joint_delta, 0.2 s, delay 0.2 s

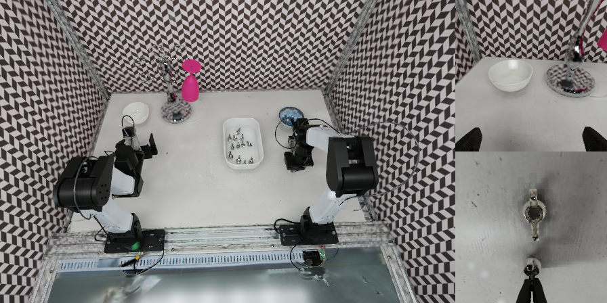R joints 1 95 52 -47 0 0, 258 -300 27, -2 0 -100, 2 -100 0, 5. L joints 0 91 13 68 -3 -2, 372 317 122, 98 6 -19, 7 -100 3, 91. Camera -184 -2 891, 53 -3 -85, -4 -100 1

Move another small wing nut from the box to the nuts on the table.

R494500500507501497495
